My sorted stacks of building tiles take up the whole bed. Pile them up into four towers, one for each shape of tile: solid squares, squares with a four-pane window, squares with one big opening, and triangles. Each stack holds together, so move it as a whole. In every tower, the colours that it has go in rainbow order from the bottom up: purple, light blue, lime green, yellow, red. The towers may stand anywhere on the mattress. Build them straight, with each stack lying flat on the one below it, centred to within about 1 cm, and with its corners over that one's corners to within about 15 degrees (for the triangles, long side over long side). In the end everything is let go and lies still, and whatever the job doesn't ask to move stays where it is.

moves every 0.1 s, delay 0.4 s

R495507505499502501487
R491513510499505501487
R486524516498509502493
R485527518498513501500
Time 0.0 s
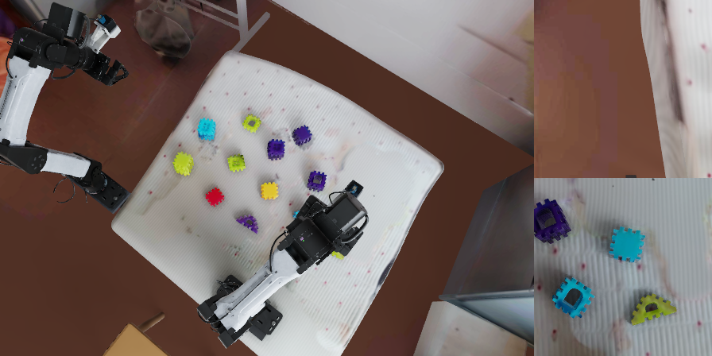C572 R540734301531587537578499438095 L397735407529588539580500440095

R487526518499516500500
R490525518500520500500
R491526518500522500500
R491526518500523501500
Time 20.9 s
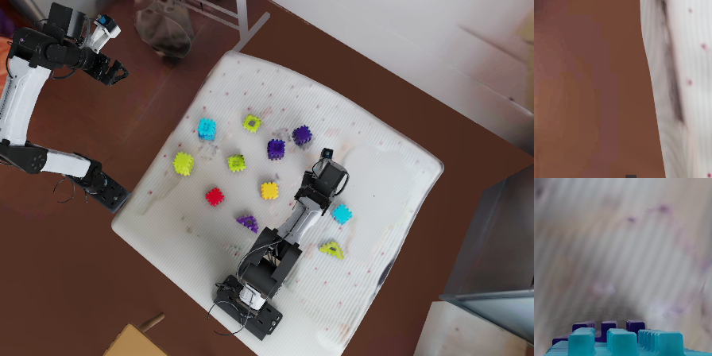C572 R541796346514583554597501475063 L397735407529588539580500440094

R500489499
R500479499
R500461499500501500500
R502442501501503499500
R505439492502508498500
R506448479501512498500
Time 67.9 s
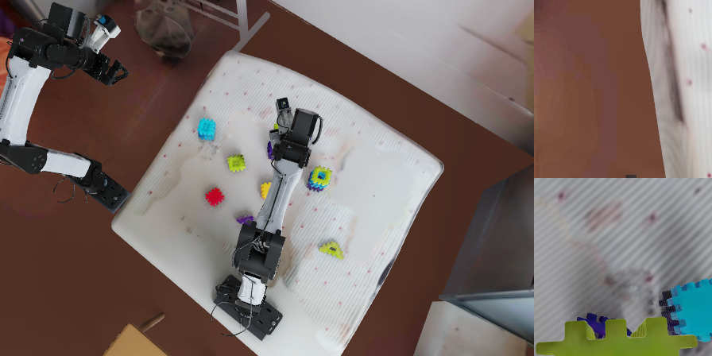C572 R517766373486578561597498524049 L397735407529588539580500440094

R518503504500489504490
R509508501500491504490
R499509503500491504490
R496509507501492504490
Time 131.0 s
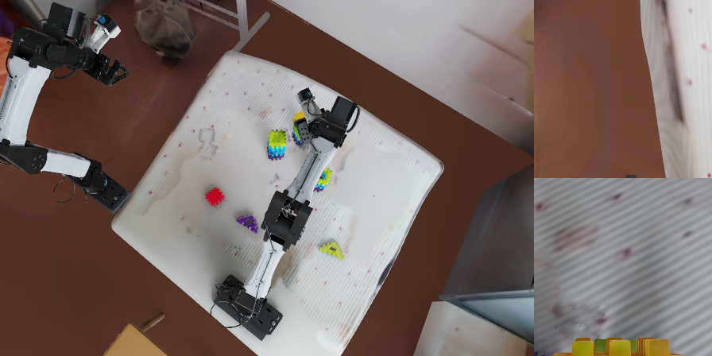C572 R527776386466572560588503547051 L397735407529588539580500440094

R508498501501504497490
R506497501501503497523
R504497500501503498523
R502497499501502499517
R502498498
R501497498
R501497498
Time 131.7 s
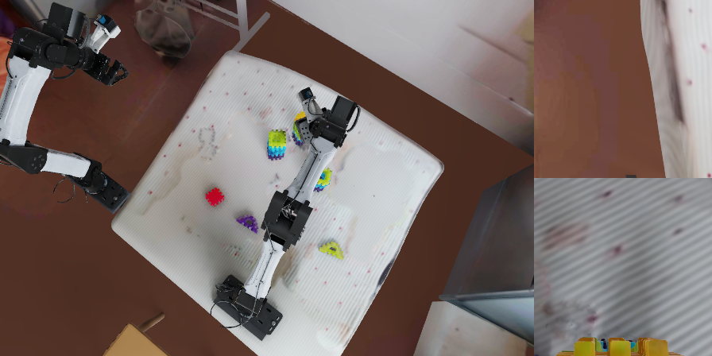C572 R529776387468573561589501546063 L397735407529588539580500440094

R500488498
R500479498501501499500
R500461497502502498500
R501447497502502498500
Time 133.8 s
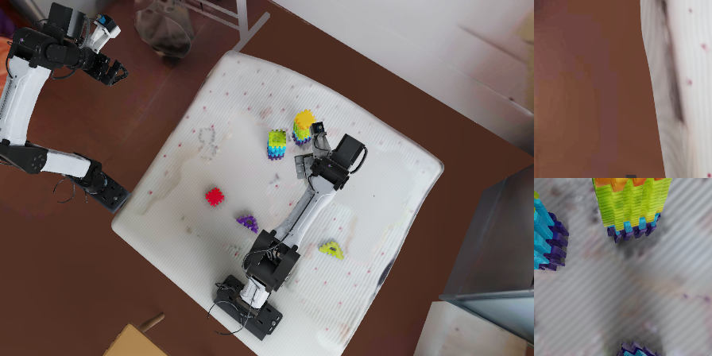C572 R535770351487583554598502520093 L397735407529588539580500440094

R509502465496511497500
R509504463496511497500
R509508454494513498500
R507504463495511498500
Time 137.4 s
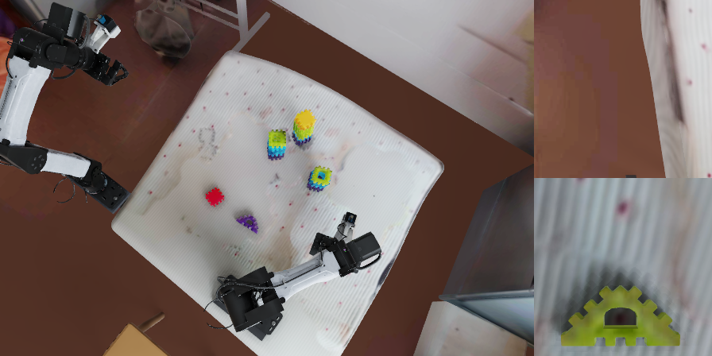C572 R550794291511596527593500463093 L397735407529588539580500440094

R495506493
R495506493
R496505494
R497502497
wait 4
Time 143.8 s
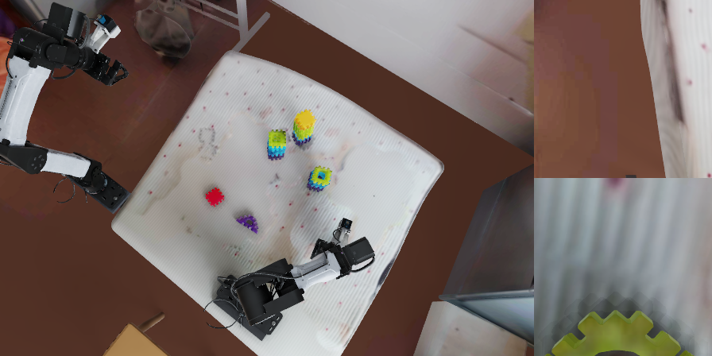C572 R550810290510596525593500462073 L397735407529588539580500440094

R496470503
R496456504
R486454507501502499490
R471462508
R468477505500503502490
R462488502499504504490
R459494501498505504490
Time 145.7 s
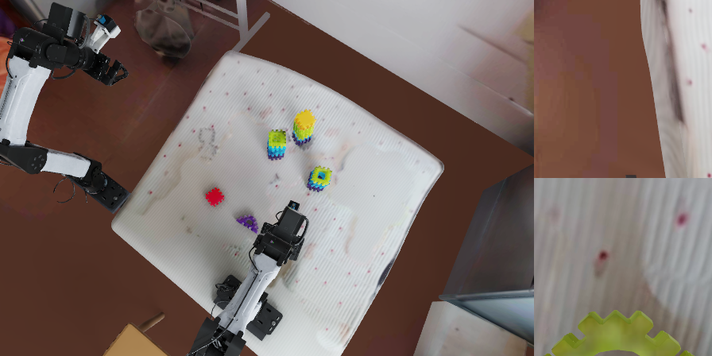C572 R508791299510596526592501461073 L397735407529588539580500440094

R467493505501514498490
R480492506502513498490
R486494510503513498490
R490498511504512498490
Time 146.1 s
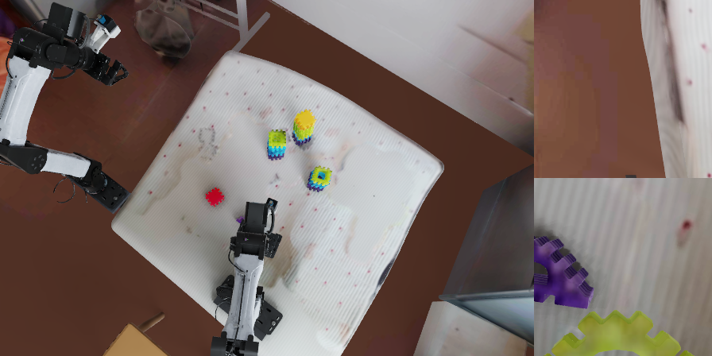C572 R492791299509597523591501460073 L397735407529588539580500440094

R488500513503508498490
R488499514505506498490
R491498515505506498490
R493496514506505499490
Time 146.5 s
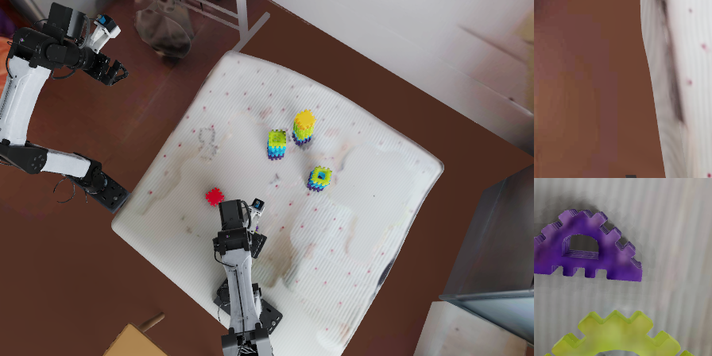C572 R485792299512597520588499453073 L397735407529588539580500440094

R497498513505504499490
R499499512505503499490
R500501511504503498490
R500504510503502498490
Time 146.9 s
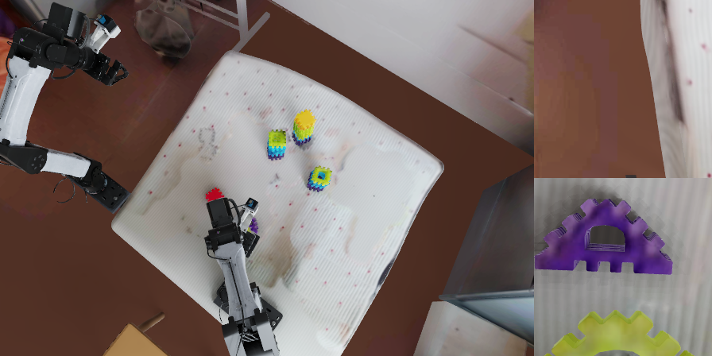C572 R480795300512597519587498451073 L397735407529588539580500440094

R501504507503502498490
R502502505502501498490
R502499504502501497490
R502498505502501497490
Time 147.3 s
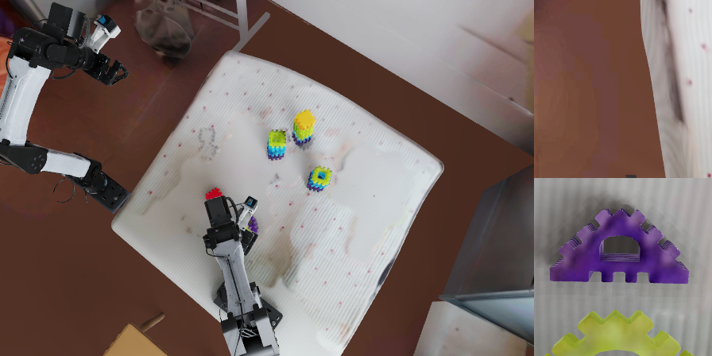C572 R480795303512597521586500449073 L397735407529588539580500440094

R502498504502501497490
R503497504502501498490
R503497504502501498490
R503497504502501498490
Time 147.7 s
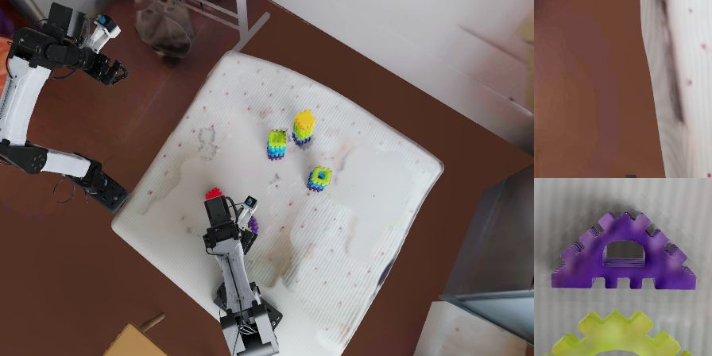C572 R479797303512597521586500449073 L397735407529588539580500440094

R503497504502501498490
R503497504502501498490
R503497504502501498490
R502497504502501498490
R502498503
R501498503
R500498502
R500498502
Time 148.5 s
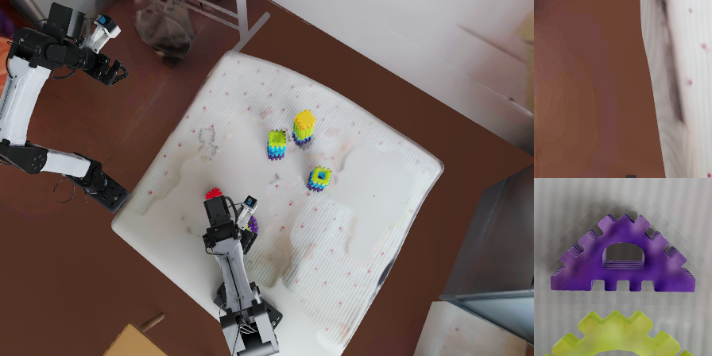C572 R480797303513597521586500449073 L397735407529588539580500440094

R500498502
R500498502
R500498502
R499498502
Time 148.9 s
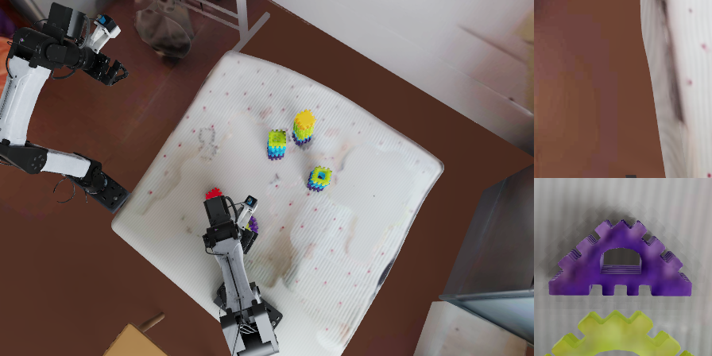C572 R480796303515596522585499448073 L397735407529588539580500440094

R499498502
R499498502
R499498502
R499498502
R499498502
R499499501
R504502509
R509505515
R508505515
R508505515501500501490
R505505515
R506506514
R504507513
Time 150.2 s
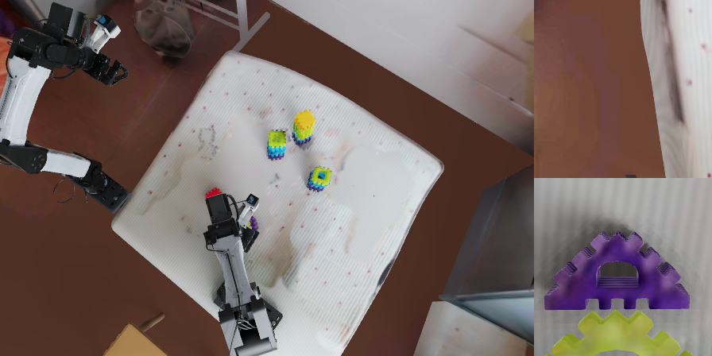C572 R482798306516597521584498446073 L397735407529588539580500440094

R501504510502498502490
R499505507502498502490
R499507504501498502490
R499510502
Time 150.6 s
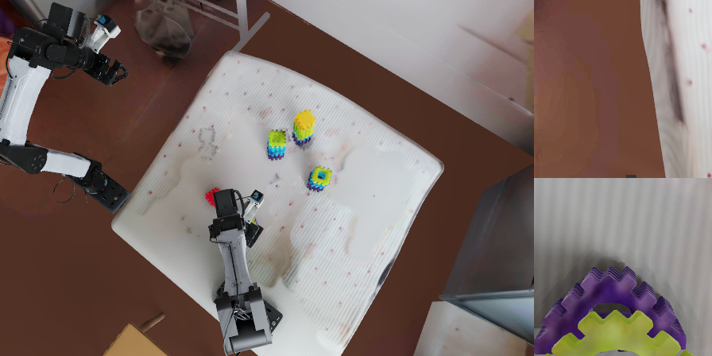C572 R485800309517596521584497446073 L397735407529588539580500440094

R500513499
R500513496
R500511495498499502490
R500509495498499502490
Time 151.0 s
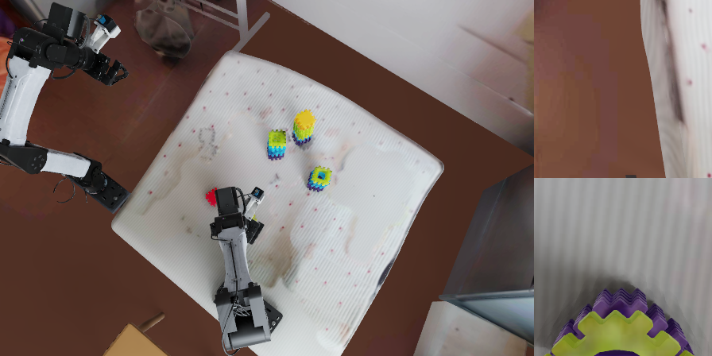C572 R485801312516596524585499447073 L397735407529588539580500440094

R500507495498499502490
R500507494497499502490
R500508493497499502490
R500508493497499502490
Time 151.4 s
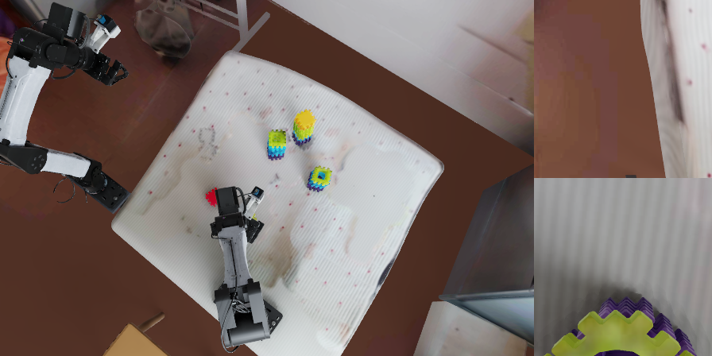C572 R485802313516596525585499447073 L397735407529588539580500440094

R500507493497499502490
R500507493497499502490
R500507493497499502490
R500507493497499502490
R500507493497499502490
R500506494
R500505496
R499502498
hold
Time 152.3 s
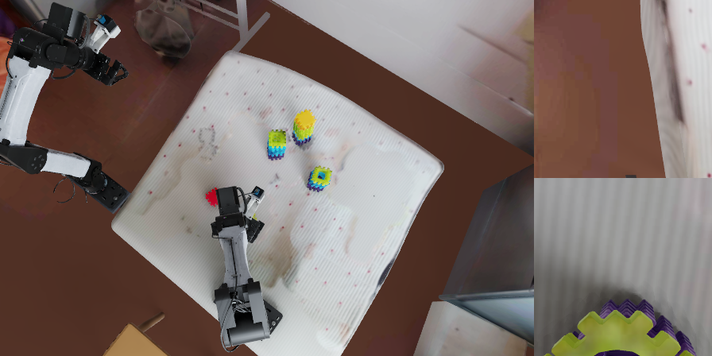C572 R485803312515596524585500447073 L397735407529588539580500440094

hold
hold
R500502498
R500504497
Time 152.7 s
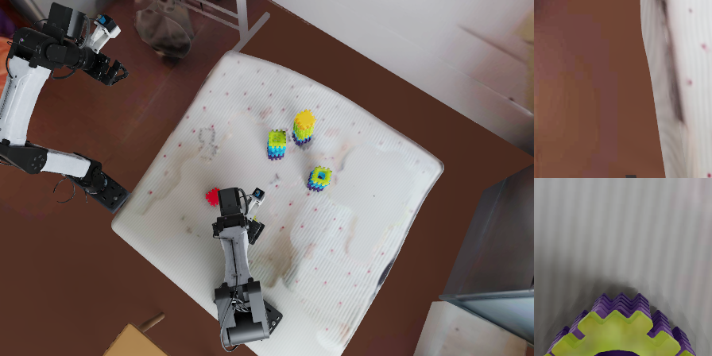C572 R485804311514596523585500447073 L397735407529588539580500440094

R500503497500500500522
R499501499501500500522
R499500501501500500517
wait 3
R499488499
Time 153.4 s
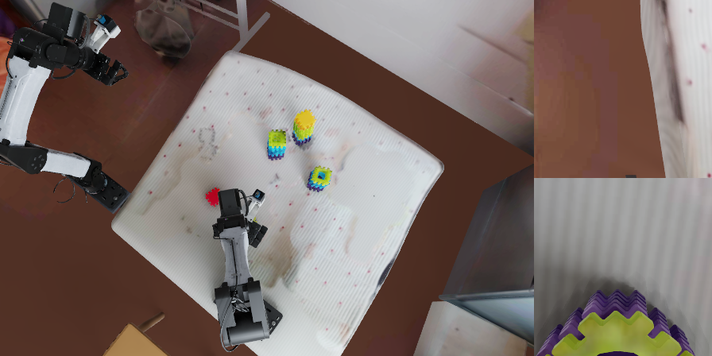C572 R485805310514596522585500447093 L397735407529588539580500440094

R500477499
R496466501502502499500
R491457506505504497500
R478464509508507495500
R471474509509510492500
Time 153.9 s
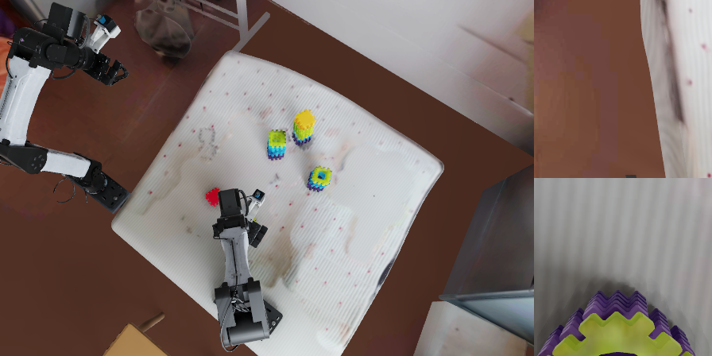C572 R485804310514597521585499447093 L397735407529588539580500440094

R473483508509512491500
R475487511511516490488
R474487515514519488488
R478486515514518489493
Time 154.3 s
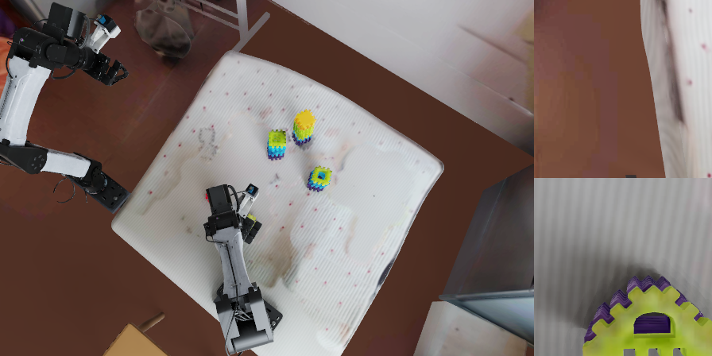C572 R477793313516594529585501448093 L397735407529588539580500440094

R477485517515518488500
R477484517516519487500
R481485515515517488500
R478486514514516487500
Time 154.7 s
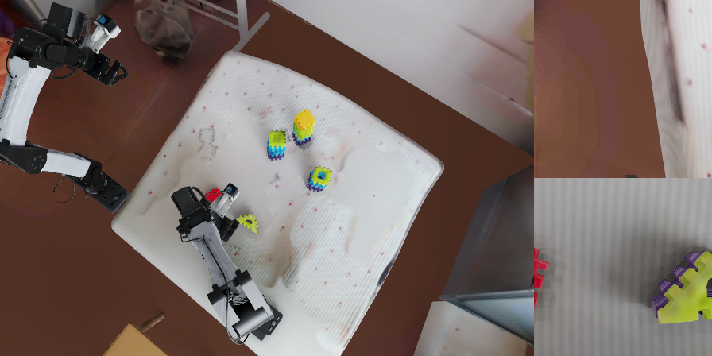C572 R467792315526591533581498442082 L397735407529588539580500440094

R481486513514516487500
R481486514513514486500
R490495513511511487500
R502500512509510487500
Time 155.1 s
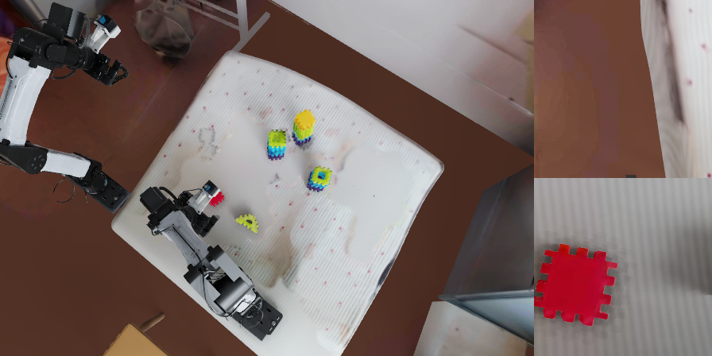C572 R455791321540583539571499430082 L397735407529588539580500440094

R509503511507508488500
R508502511506506490500
R507498509505504492500
R508496508504503493500
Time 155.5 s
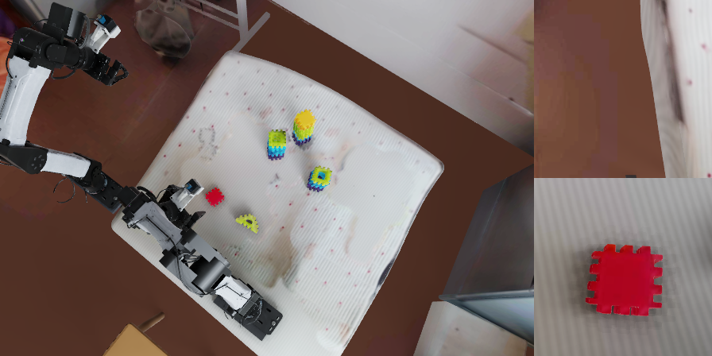C572 R447792325551575542563500422082 L397735407529588539580500440094

R509497507503502493500
R511499507503502493500
R511501507502501494500
R511502507502501494500
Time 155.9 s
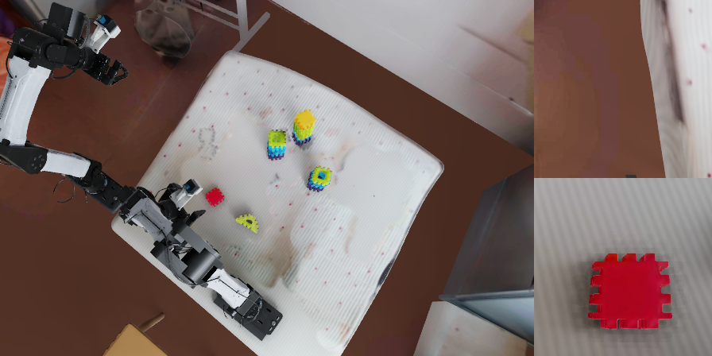C572 R447795327556572542560501420082 L397735407529588539580500440094

R510502506502501494500
R510501504501500494500
R509500502501500494500
R509499501501500494500
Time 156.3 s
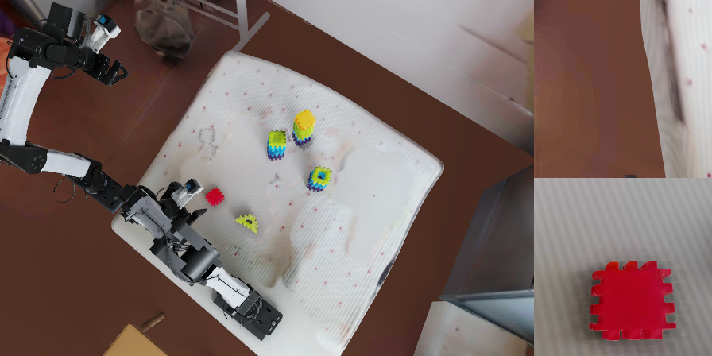C572 R448796329557571542558501419082 L397735407529588539580500440094

R509498501500500494500
R509498501500500493500
R509498500500500493500
R509498500500500493500
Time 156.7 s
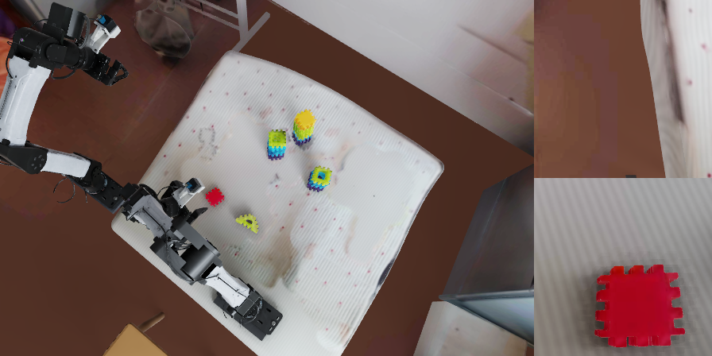C572 R448796330557571542558502418082 L397735407529588539580500440094

R509498500500500494500
R509498500500500494500
R509498500500500494500
R509498500500500494500
R509498500500500494500
R509498500500500494500
R507499499499500495500
R505499498499500496500
R504499498499500497500
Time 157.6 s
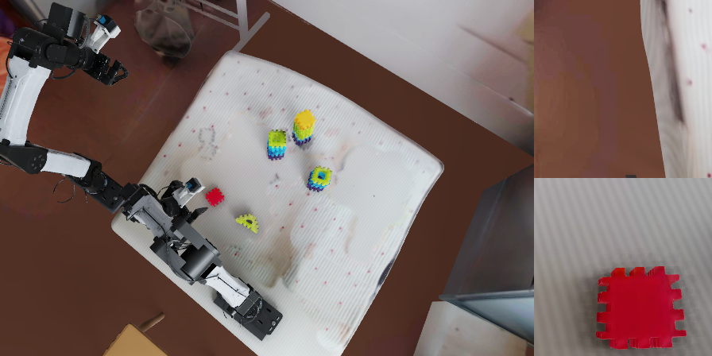C572 R448796330558570543558502418082 L397735407529588539580500440094

R503499499
R503499498
R502500498
R502499498
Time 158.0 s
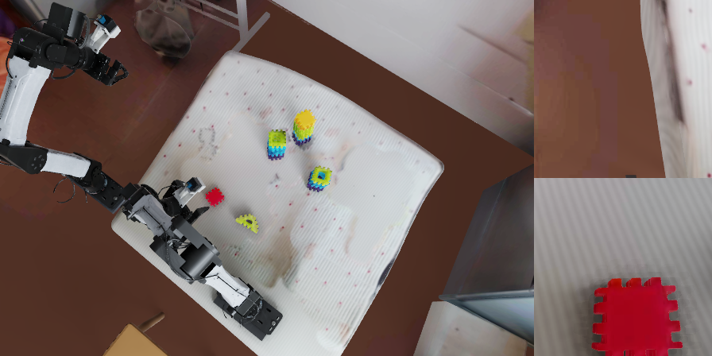C572 R449796330560568543558501418082 L397735407529588539580500440094

R502499498
R502499499
R502499499
R502499499
R502500499
R510503504
R518506509
R524512514
R521512517
R511507516502497502500
R501507513503497503500
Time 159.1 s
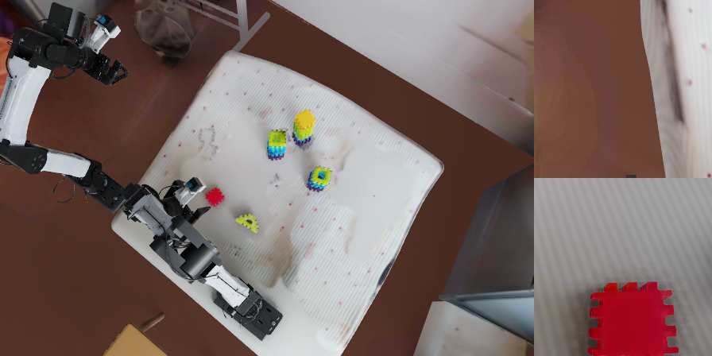C572 R453797331562567541557498418082 L397735407529588539580500440094

R495507510504497503500
R494508508504497503500
R496509506503498502500
R497509505
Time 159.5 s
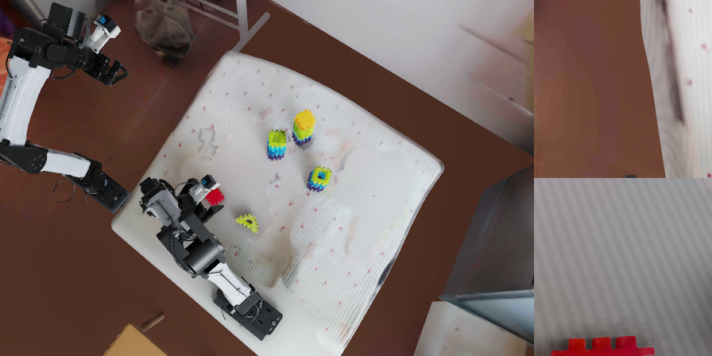C572 R460803333563567539556495417082 L397735407529588539580500440094

R497510505
R497510504
R497510503
R498507503
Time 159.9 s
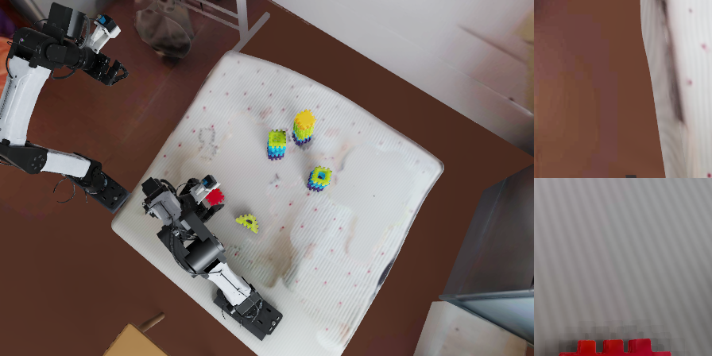C572 R460805334562567541558498418082 L397735407529588539580500440094

R498504503
R498502503
R498501503
R498501503
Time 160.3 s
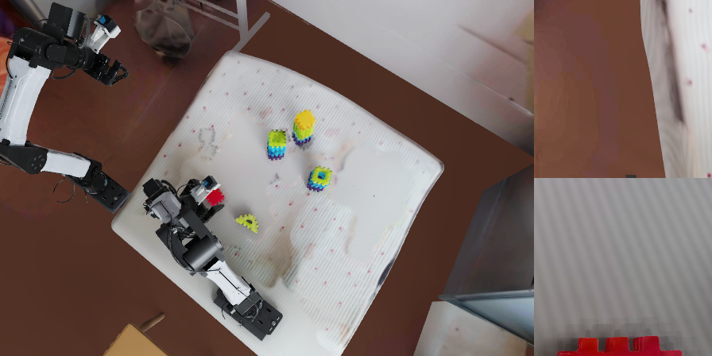C572 R459808335562567541558498418082 L397735407529588539580500440094

R498501503
R498501502
R498501502
R498500503
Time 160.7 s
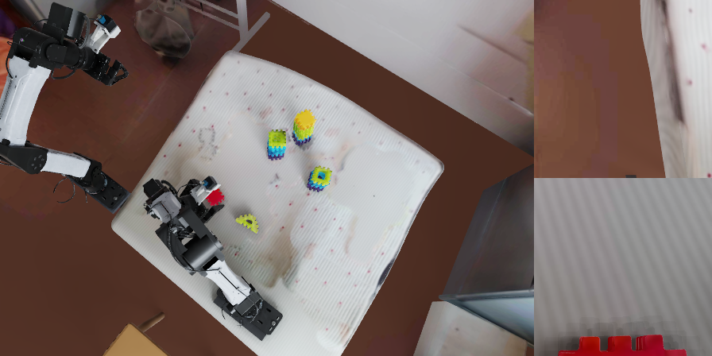C572 R459808335561567542558498418082 L397735407529588539580500440094

R498500502
R498500502
R498500503
R498500502
R498500502
R498500502
R498500503
R498500503
R498500502
R498500502
R498500502
R498500502
R498500502
R499500502
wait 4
R499501500
R499503500500499501500
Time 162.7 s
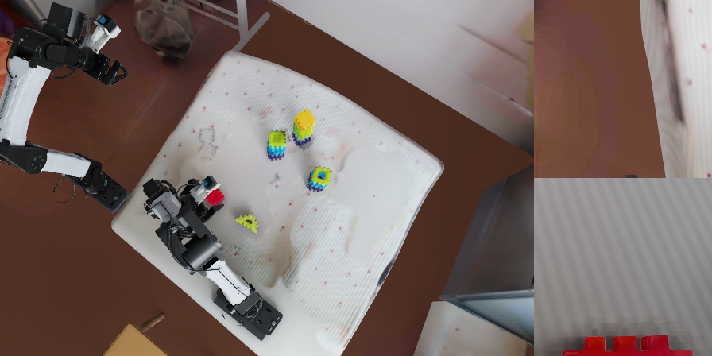C572 R459808335561567543558499419082 L397735407529588539580500440094

R499503500500499501460
R499502500499499501460
R499501500499500501469
R499500499500500501481
R499500500500500501481
R499500499500500501481
